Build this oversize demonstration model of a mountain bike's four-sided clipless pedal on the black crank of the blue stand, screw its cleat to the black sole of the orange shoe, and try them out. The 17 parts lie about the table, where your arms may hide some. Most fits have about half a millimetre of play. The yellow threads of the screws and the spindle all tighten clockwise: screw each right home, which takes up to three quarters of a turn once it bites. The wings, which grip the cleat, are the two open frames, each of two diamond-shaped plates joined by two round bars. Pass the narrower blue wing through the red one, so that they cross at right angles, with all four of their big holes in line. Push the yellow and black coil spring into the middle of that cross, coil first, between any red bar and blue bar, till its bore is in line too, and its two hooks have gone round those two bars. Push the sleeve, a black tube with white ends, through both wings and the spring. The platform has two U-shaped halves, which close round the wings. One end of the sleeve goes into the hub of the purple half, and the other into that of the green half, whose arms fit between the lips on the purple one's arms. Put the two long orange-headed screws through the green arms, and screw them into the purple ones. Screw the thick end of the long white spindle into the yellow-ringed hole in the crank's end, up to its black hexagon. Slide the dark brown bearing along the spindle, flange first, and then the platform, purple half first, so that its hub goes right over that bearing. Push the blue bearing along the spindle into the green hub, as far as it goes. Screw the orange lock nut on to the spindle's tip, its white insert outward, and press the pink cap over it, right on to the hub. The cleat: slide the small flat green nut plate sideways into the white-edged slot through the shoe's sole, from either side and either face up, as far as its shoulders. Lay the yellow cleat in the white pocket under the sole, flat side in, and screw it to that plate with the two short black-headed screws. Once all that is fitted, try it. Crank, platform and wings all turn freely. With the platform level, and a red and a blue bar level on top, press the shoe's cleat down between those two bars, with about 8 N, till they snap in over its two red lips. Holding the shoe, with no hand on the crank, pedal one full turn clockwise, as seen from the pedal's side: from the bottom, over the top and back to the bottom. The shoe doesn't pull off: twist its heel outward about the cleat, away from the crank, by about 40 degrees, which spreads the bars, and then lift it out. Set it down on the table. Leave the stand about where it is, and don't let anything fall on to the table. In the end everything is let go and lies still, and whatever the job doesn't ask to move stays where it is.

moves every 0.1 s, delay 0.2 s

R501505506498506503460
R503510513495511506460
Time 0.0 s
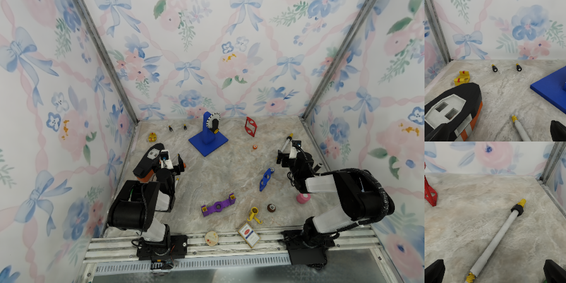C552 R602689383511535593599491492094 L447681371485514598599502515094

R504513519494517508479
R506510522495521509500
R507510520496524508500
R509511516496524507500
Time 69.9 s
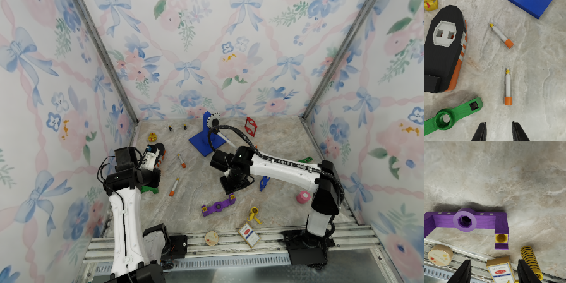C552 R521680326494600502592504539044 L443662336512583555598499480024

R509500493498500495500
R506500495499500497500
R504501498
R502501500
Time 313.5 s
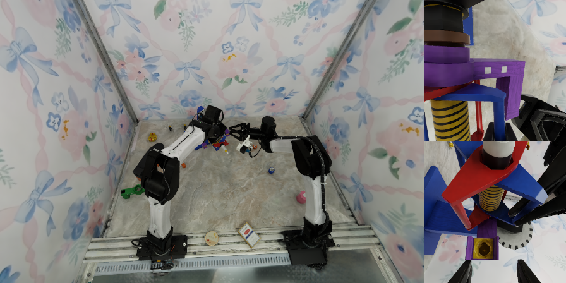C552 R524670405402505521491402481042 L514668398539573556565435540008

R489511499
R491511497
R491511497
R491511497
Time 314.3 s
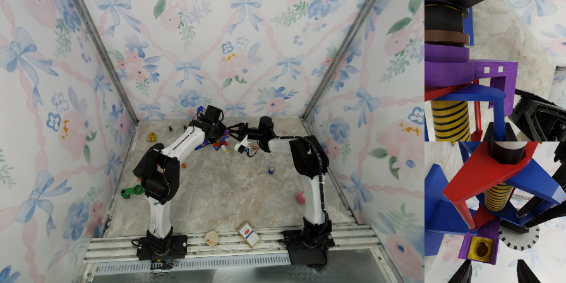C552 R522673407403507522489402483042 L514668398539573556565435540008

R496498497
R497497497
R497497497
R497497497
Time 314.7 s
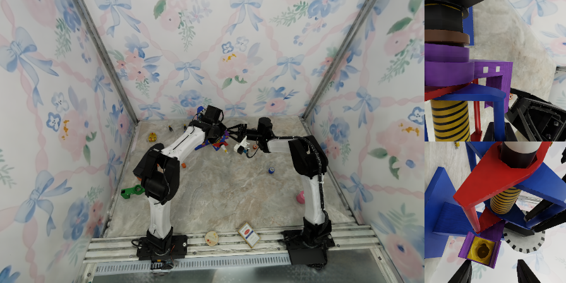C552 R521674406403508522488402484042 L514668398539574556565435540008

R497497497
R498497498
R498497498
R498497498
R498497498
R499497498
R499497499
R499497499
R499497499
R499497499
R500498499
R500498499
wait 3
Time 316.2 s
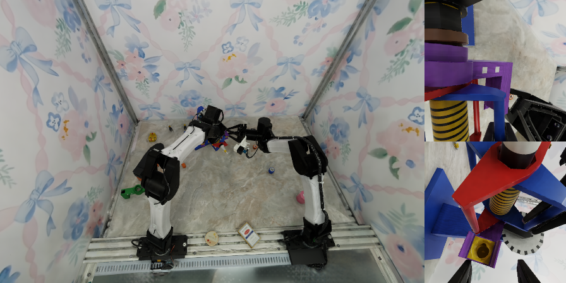C552 R521674406403508521489402483042 L513668398539574555565436540008

R500500500
R501501500
R501501500500500500495
R501501500500500500495
R501501500500500500495
R501501500500500500495
R501502500500500500495
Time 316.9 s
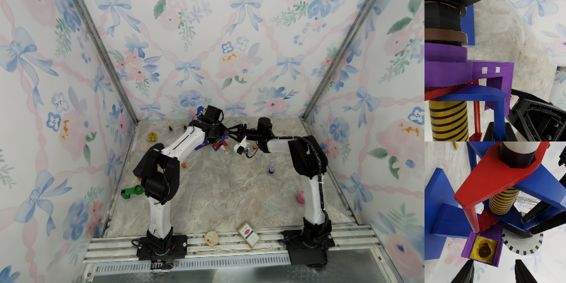C552 R521674406403507521489402483038 L513669398539574555565436540008

R501502500500500500495
R501502500500500500495
R500502500500500500495
R500502500500500500495
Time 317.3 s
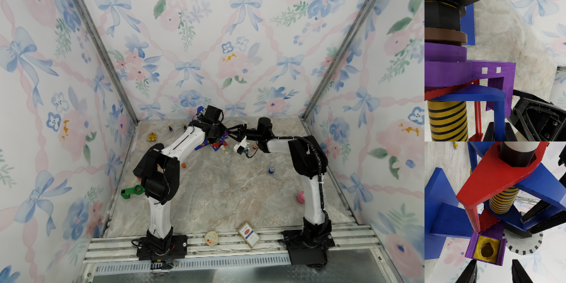C552 R521674406403507521489402483031 L513669398539574555565436540008

R500503500499500500495
R500503500499500500495
R500503500499500500495
R500504500499500500495
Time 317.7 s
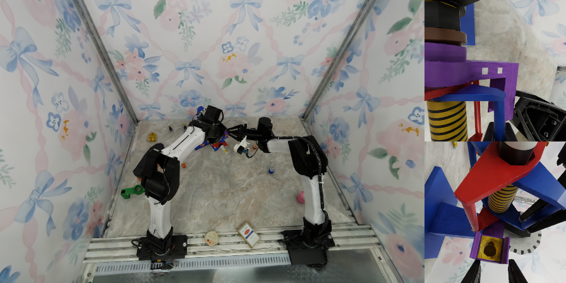C552 R521673406403507521489402482025 L513669398539574555565436540008

R500504500498500500495
R500504499498500499495
R500504499498500499495
R500504500498500499495
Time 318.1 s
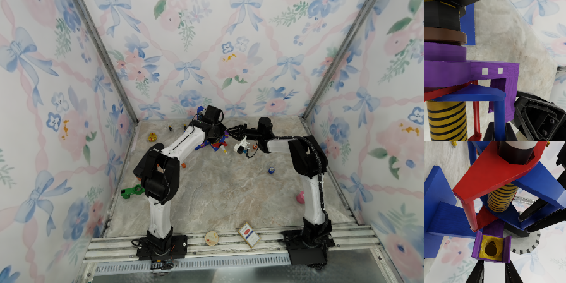C552 R521673406402506521490402481019 L513669398539574555565436540008

R500504500498500499495
R500504500498501499495
R500503500498501499495 L501498501
R500502500499501500495 L501498501
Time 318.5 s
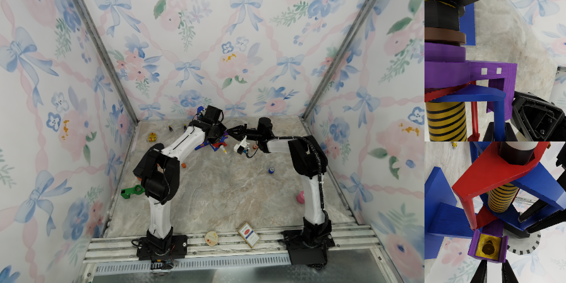C552 R521673406402506521490402481013 L513669398538574555565436540008

R500502501499501500495 L501498501
R501501501500501500495 L501498501
L501498501
L501498501
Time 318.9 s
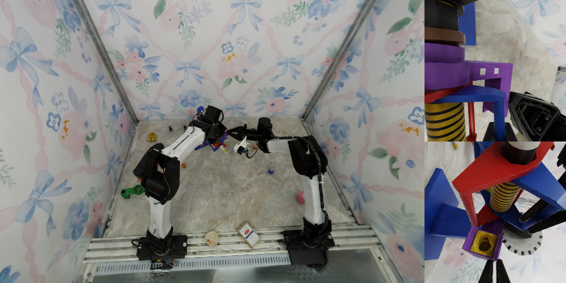C552 R521674406402507521489402482002 L513669398538574555565436541008

L501498501
L501498501
L501498501
L501498501
L501498501
L501498501
L501498501
L501498501
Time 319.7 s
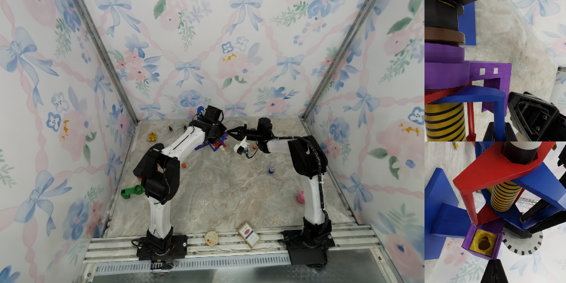C552 R521674406403507521489402482000 L513669398538574555565436541008

L501498501
L501498501
L501498501
L500498501
L500498500
L501498500
L501498501
R502499500500500500540 L500498501
R505497499500500500540 L500498501
R505498499500500500540
R506497501500500500527 L499498499
R507495502501500500519 L498499498
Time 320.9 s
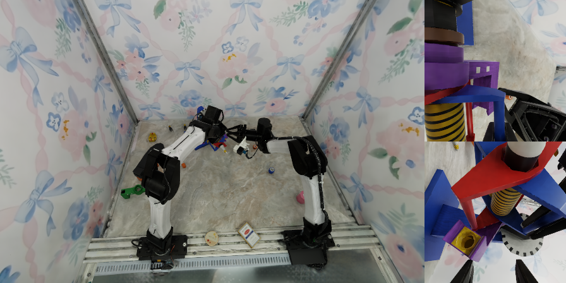C552 R521674405402507521489402483043 L514669398539573555565435540008

R508494503501501500506 L497499498
R509494504 L497499498
R509494504 L497499498
R509494504 L498499498
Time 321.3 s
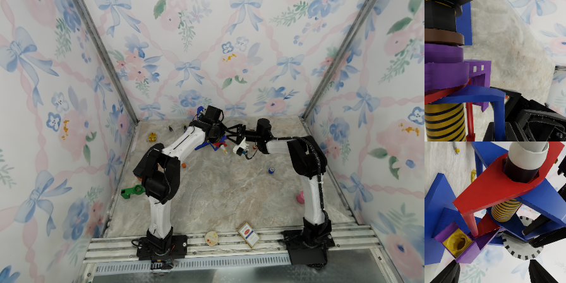C552 R520675404402507520489402483065 L514669398540573556565435539008

R508494504 L498499498
R506494502 L497499498
R506494503 L497499498
R505494503 L498499498
R503493503 L498500498
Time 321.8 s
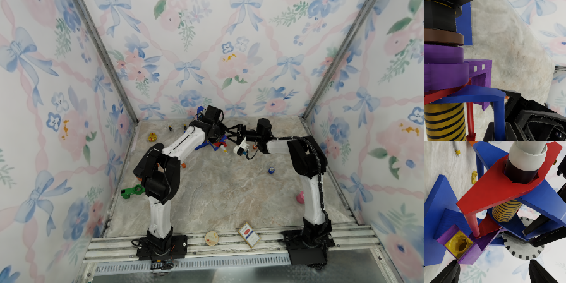C552 R520675404402508519489402484065 L514669398540573556565435539008

R501494502 L498500498
R500496502 L498500498
R500498502 L498500498
L498500498
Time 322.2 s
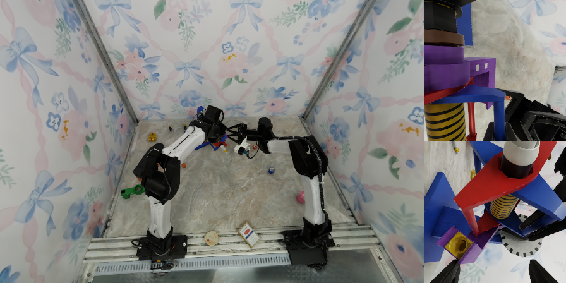C552 R521674405402507520489402483065 L514669398540573556565435540008

L499500498
L499500498
L499500498
L499500498
L499500498
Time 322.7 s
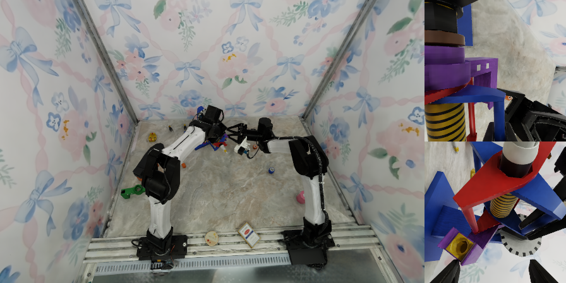C552 R521674405402507520489402483065 L514669398539573556565435540008

L499500498
L499500498
L496497498501500498500
L494494498503500495500
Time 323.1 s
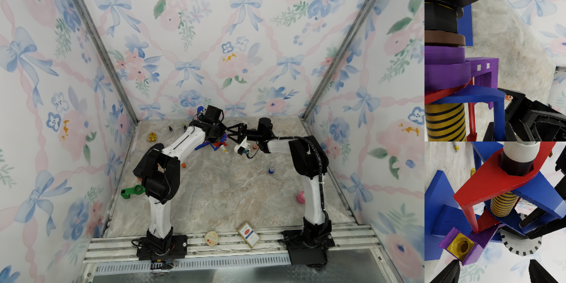C552 R521674405402507520489402483065 L514669398539573556565435540008

L491493496504501493500
L489492496504501492500
L489493496504501492500
L491494497505501491500
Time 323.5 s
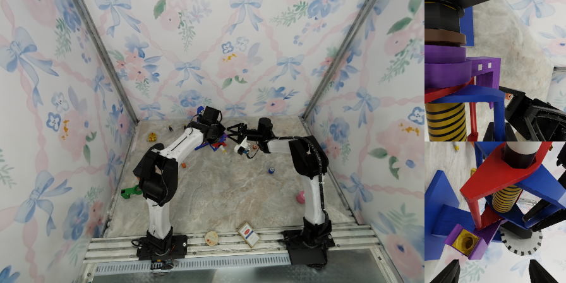C552 R521674405402507520489402483065 L512668397540572557563433539008

L491496497505501491500
L492498498504501492500
L493500499503501493500
L494502499503501494500
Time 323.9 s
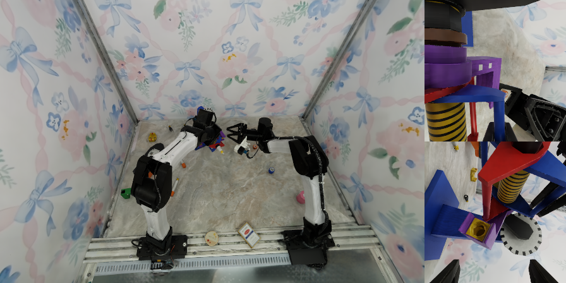C552 R521674405402507521489402483065 L508666395544567560559428537008

L493504499503501494500
L492506498503501494500
L493507499501501496500
L495508500
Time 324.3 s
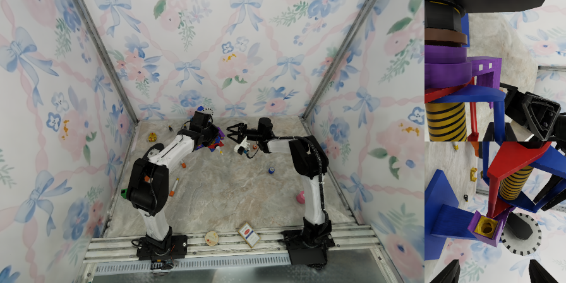C552 R521673405402507521489402483065 L507664394548562562556424534008

L496509501
L496509501
L496509501
L496509501
L497509501
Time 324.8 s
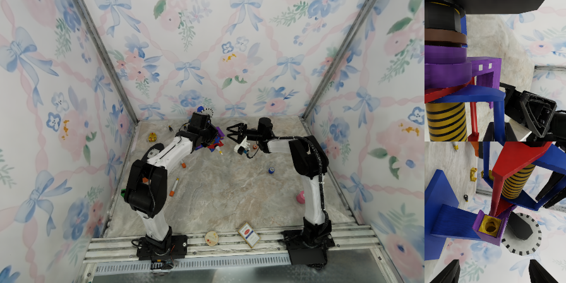C552 R521673405402507521489402483065 L506664393549561562554422533008

L497509500
L498508500
L498508499
L498508499
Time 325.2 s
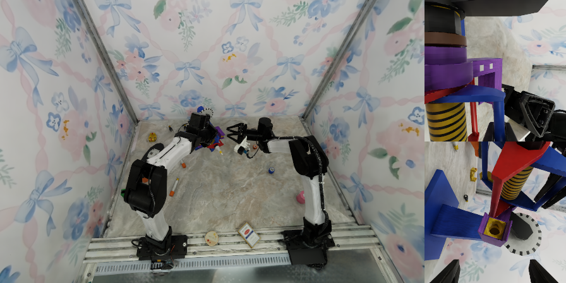C552 R521673405402507521489402483065 L506664394551559563553421531008

L498508499
L498507499
L498507499
L498507499
L498507499
L498507499
L498507499
L498506499
L498506499
L498506499
L498506499
L498506499
L498506499
L498506499
L499505499
L499505499
L499505499
R496502496496499506500 L499505499
R491503492492497511500 L499505499
R489507490488497516500 L499505499
R488518488483496518500 L499505499
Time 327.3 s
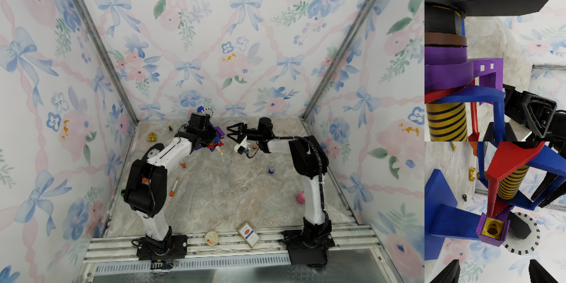C552 R521671405402505521492402483065 L506664394551559563553421531008

R486524488483496515500 L499505499
R487520490485497512500 L499504499
R492512493490499508500 L499504499
R493509497493500505500 L499504499
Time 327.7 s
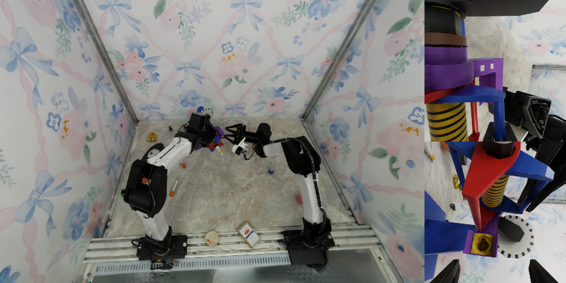C552 R518672403402492517507400493065 L506664394551559563553421531008

R494513501494501503500 L499504499
R494517503494502501500 L499503500
R492517504494502500500 L499503500
R490517504495502500500 L499503500
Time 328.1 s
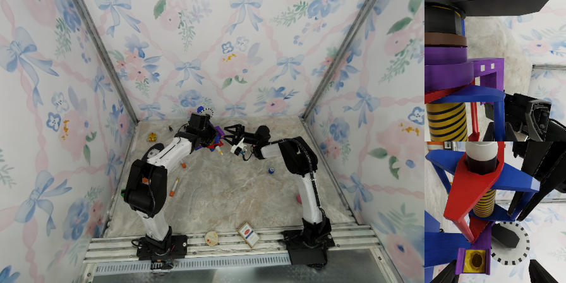C552 R516670401402487516512401496065 L506664394551559563553421531008

R491517505495502500500 L499503500
R494520505494502499500 L499502500
R497522505493502499500 L499502499
R498523505493502499500 L499502499
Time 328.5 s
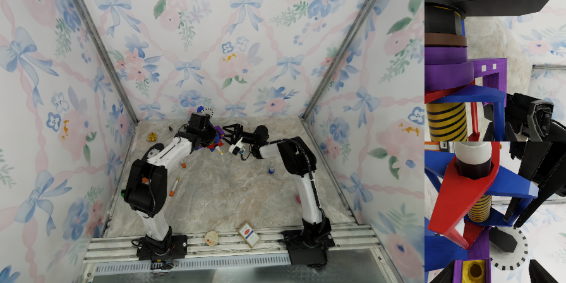C552 R513669401402486515513401495065 L506665394551559563553421531008

R498523505493502499500 L499502499
R498523504493502499500 L499502499
R498519503494501499500 L499502499
R499511501496501499500 L499502499
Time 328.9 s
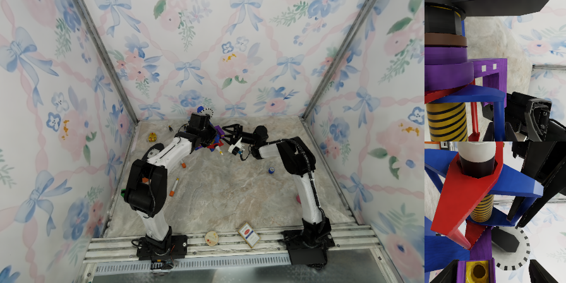C552 R513671402402486516513401496065 L506665394551559563553421531008

R499504500 L499502499
L499502499
L499502499
L499502499
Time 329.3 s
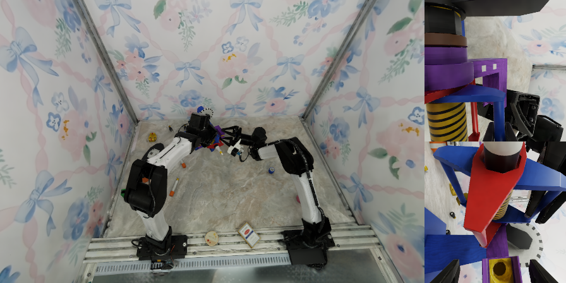C552 R513675403402488518512401500065 L506665394551559563553421531008

hold
L499502499
L499502500
hold
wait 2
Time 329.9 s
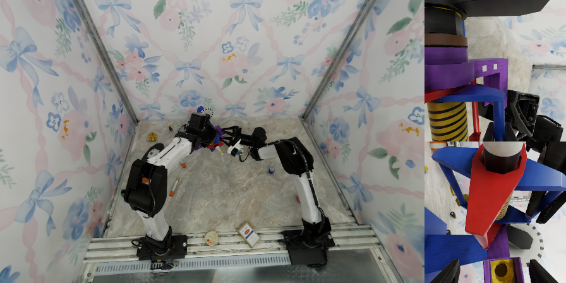C552 R513675403402488518512401501065 L506665394551559563553421531008

hold
hold
hold
hold
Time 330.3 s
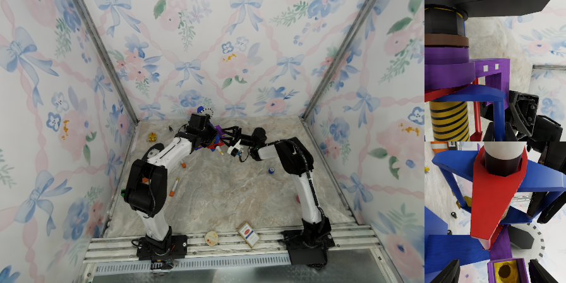C552 R513675403402489518512401501065 L506665394551559563553421531008

hold
hold
hold
hold
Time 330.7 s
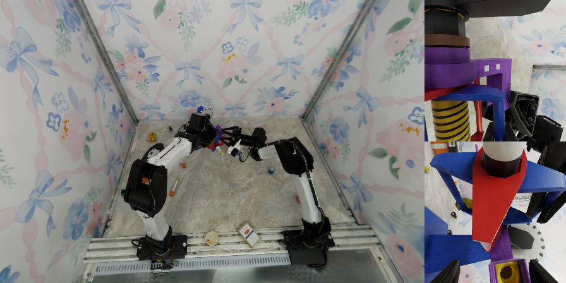C552 R513675402402489518512401501065 L506665394551559563553421531008

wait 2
R502497500
R504496500
R505494500
R506492500
R504491500
R503490500
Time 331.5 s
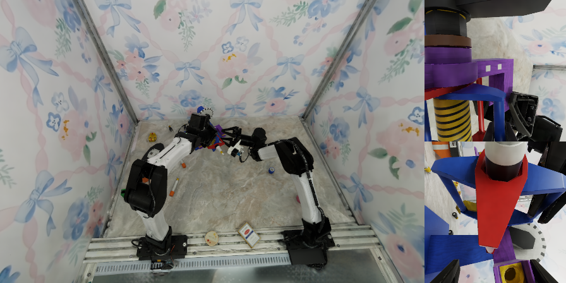C552 R513676402402489518511401502065 L506665394551559563553421531008

R503490500
R503491500
R503491500
R503492501
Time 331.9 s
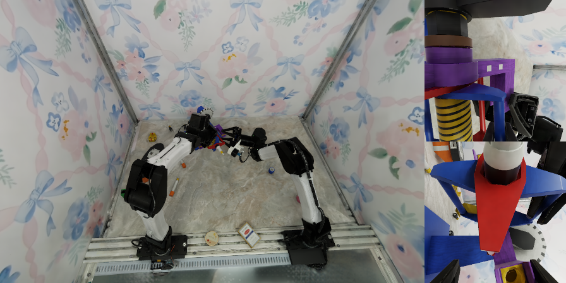C552 R513676402402489518511401502065 L506665394551559563553421532008

R503495501
R502498502
R502500502
hold
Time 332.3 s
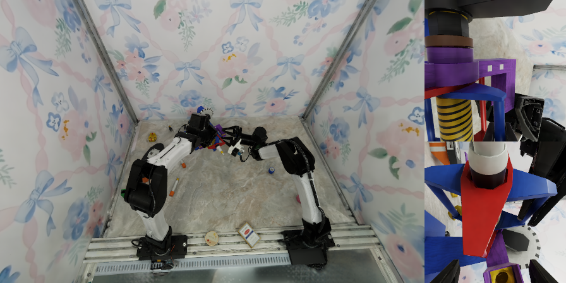C552 R513673402402488517512401500065 L506665394551559562553421532008

hold
R500500501500500500495
R500500500500500500495
R500500500500500500495
